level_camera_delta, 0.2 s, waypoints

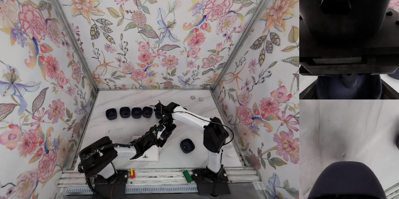R 117 806 391, 2 100 -1, 68 -2 -73, 36. L 90 792 366, 69 36 63, 67 1 -74, 83. Camera 910, 0 77 64, 100 0 0

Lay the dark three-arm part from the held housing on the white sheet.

R502486498500500499490 L500500500500500500491
